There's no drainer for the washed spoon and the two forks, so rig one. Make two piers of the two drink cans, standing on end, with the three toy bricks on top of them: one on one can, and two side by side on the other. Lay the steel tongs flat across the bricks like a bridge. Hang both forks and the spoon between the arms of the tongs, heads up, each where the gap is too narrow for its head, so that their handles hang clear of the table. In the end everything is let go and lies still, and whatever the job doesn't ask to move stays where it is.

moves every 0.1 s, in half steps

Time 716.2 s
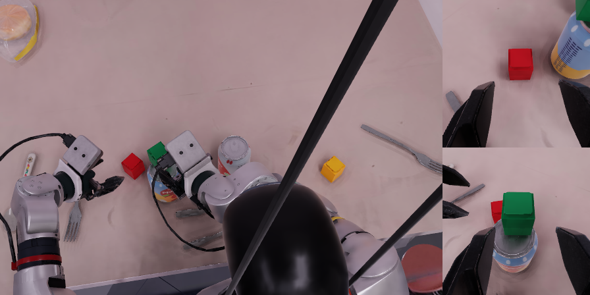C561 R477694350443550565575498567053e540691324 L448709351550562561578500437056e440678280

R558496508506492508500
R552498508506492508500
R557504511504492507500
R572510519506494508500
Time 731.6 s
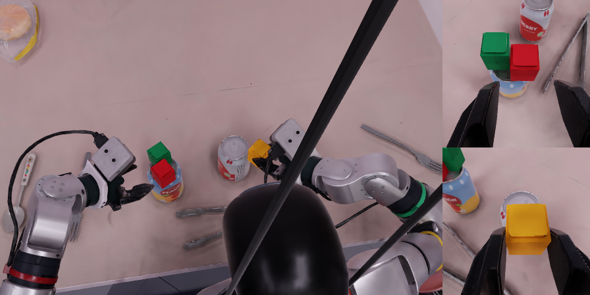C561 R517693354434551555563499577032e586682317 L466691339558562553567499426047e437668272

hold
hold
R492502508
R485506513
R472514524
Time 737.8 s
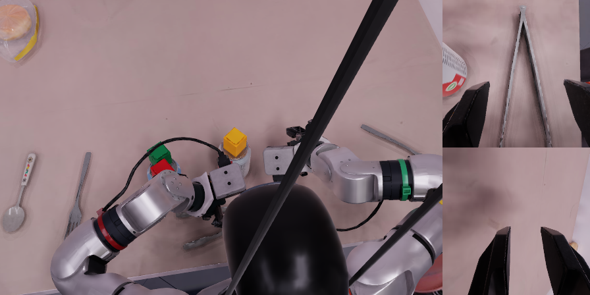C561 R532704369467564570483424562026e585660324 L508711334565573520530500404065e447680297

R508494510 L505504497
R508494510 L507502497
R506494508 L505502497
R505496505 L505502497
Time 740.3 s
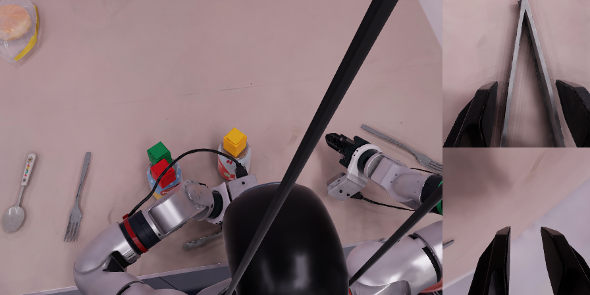C561 R557713373460557572419441501026e594655312 L515725336565573519527500404046e454687299

R566524499508470467500 L502502499500500500464
R570524498508470467500 L500502498500500500475
R571522496506470466500 L500502498500500500475
R575520497504470466500 L500502500500500500475
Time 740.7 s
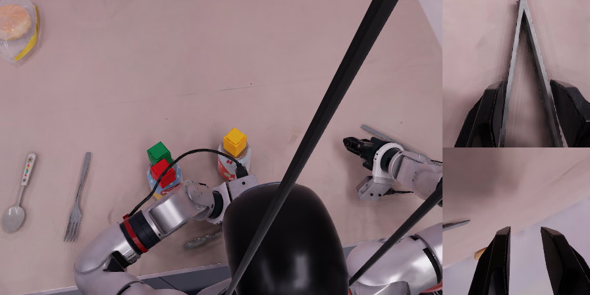C561 R567715373457560567411458480026e594654311 L515725336565573519527500404041e454687299

R575516497504470466500 L500488500
R574514499504472466500 L500474500
R568512500503472468500 L497448497
R566512499503472468500 L494426499
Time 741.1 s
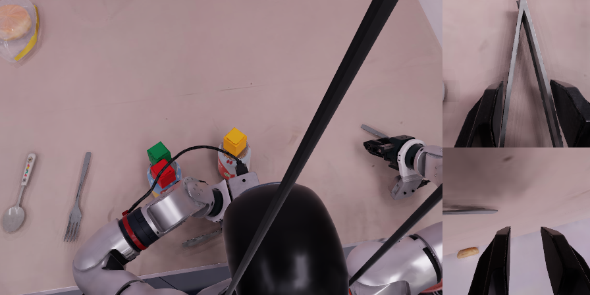C561 R578717374456566561411477460026e594655311 L515721336565574519528500404041e453685300

R562508498503476470500 L481420492499498498490
R556508497503478472500 L471420483
R550506497502482474500 L465426482498498500490
R546506496502482476500 L467424484
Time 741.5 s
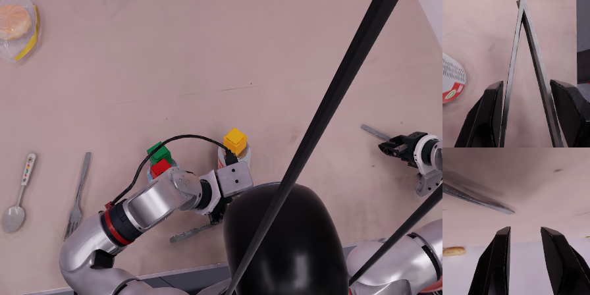C561 R584717374457571556415490448026e593656313 L510709334564574519529500404041e450680300

R546504496502484476500 L465422490500498498490
R546504496502484476500 L463422493
R546502496502484476500 L462424503500498498490
R546502496502484474500 L460426513502498500490
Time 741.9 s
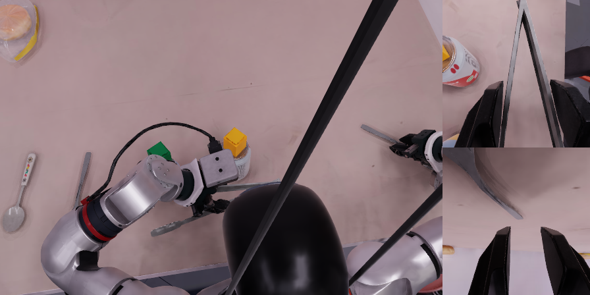C561 R591717374461576551423503436026e593657314 L503695333563575520530501405041e445671299

R544502496502484474500 L458430521502496499490
R544502496502484474500 L454446538504496499490
R542502496502484476500 L452458554508494500490
R540500495502484476500 L453472561508494500490
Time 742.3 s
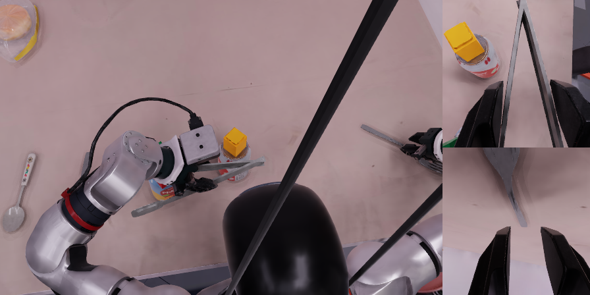C561 R596717374465581548433514427026e592659315 L495687339563574523531503405041e444664297

R532500495500490482500 L467482544506496499490
R530500497499494485500 L472492539506496499490
R528502496499496487500 L475496537506496501490
R527500498501496486500 L476496540506496501490
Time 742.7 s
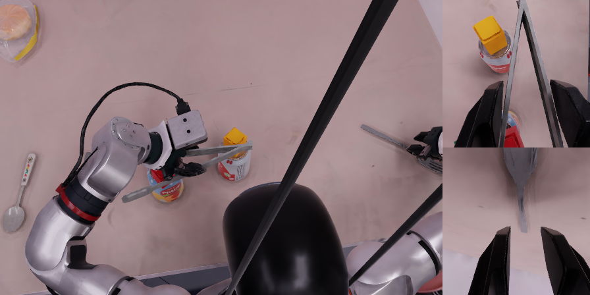C561 R598717374468583545439519423026e591660316 L491686345562574526533505406041e444663298

R526500496501496488500 L480496532
R522500495500498490500 L483494527504498499490
R521498497500498490500 L486494523
R519500496500500492500 L489492520506498499490
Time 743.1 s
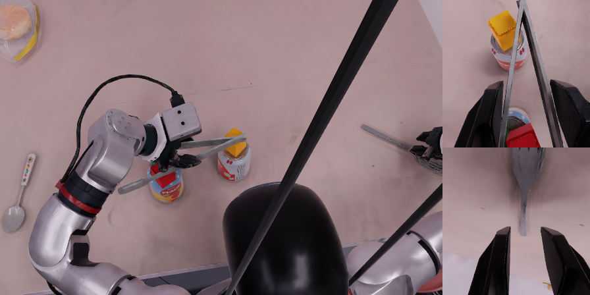C561 R600717373470585544444522420026e591660317 L489687349562574527534506406041e444663299

R521500497500500492500 L489492520506498499490
R519500498502500492500 L488492518506498499490
R519500496500500492500 L488492518
R517500496 L493492513
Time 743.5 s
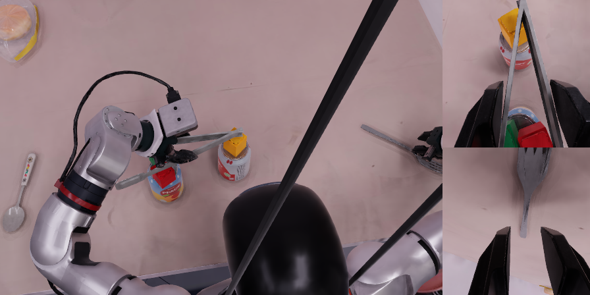C561 R601717373472585544446524419026e591660317 L487688352562573529535507407041e445663299

R517500496 L496492507
R515498497 L499490506
R515498497 L497488503
R513498499 L497488503
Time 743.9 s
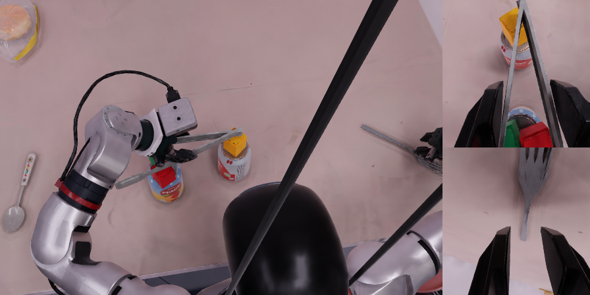C561 R602717373474586543447524419026e591660317 L487688353562573529535507407041e445663300

R508498500 L497488503
R506498501 L497490503
L497492503
L500494502
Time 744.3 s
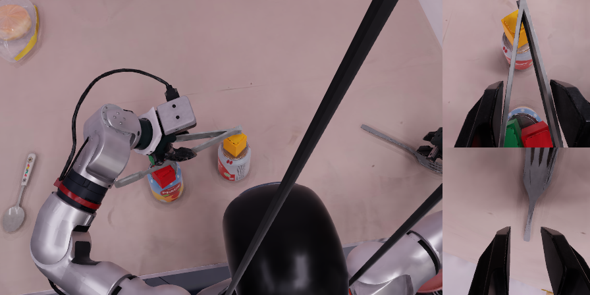C561 R603717373475586544446525420026e591660317 L486687353562573530535508407041e445663300

hold
hold
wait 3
R495508503 L497508503
R492516506 L496516507
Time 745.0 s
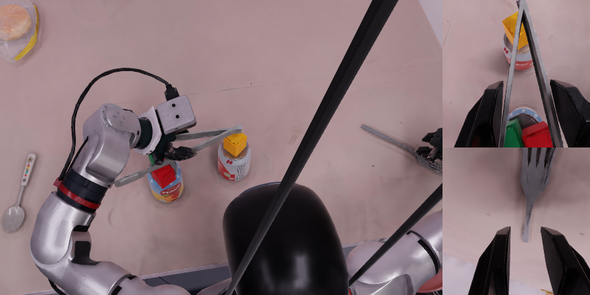C561 R603717373474586544446525420026e591660317 L486686353562573530535509407041e445663300

R489524512 L496520509
R488526516 L496524509
R490522516504500501500 L497522505
R492516515 L497520503
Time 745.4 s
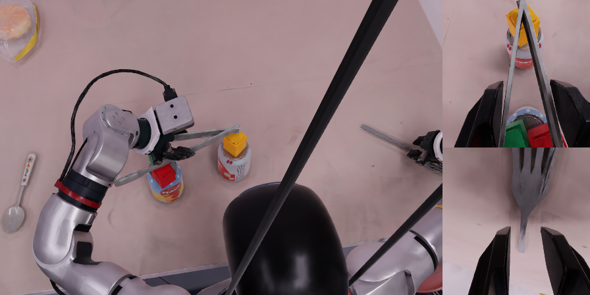C561 R600724374474587543446524419026e589665319 L485689355562572530535509407041e445665300

R493508513 L500516500
R493506511 L502516500
R496504509 L502512499
R498504508 L502510499
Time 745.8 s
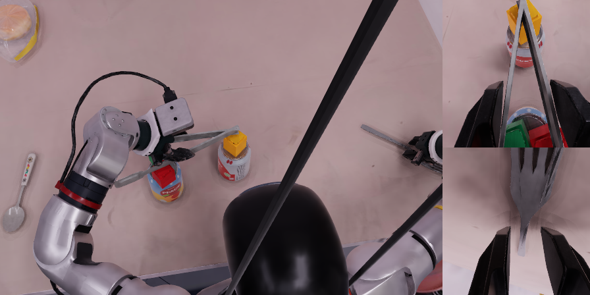C561 R599725375474586543446524419026e588667320 L485691355562572530535508407041e445665300

R499500506 L502510499498502501522
R497500503 L500508498498500501522
R499498504500500500473 L500508498498500501516
R498498501500498500473 L500508498
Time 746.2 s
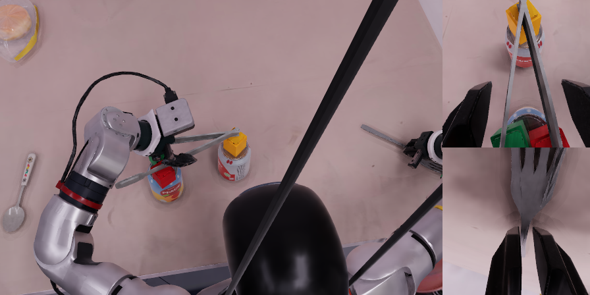C561 R599726376474586543447524419009e588668320 L486691355562573530535508407061e445665300

R501496502502500500488 L500506498
R501498502502500500494 L500504500
R500498502502500500494
R501498502500500500494
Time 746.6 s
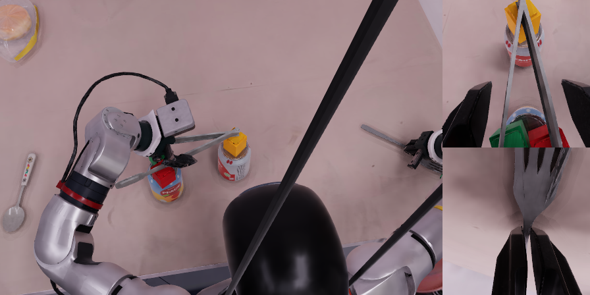C561 R599726376473586544447525419006e588668320 L486692355562573529535508407061e445665300

L498494500
L499484498
L495468497
L493458496
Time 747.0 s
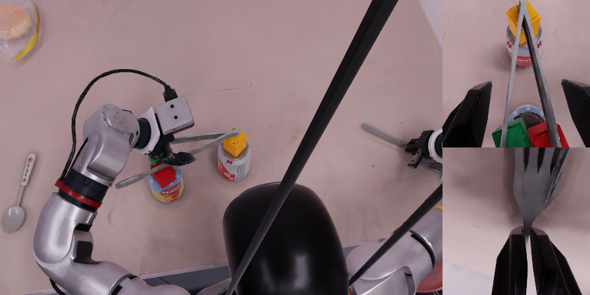C561 R599725376473586544447525419006e588668320 L485689355561574530535509407061e445664300

R496496499500506500494 L490448498
R492490498500512500494 L491444496
R484496490496518499494 L492462498
R481510483492524498494 L495484497
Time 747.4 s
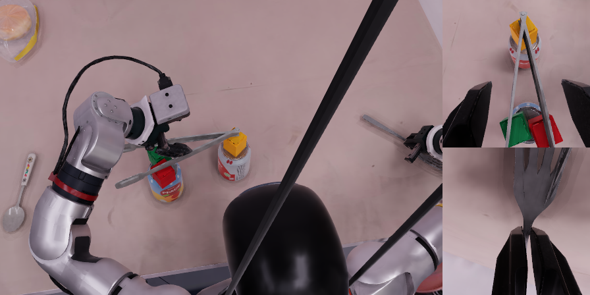C561 R597722378477584549439527425006e589661319 L484681354561573530535509407061e446660300

R476516480492530498494 L498496500
R474516481492534498494
R474520481494536499494e499472498
R471526483494536501494
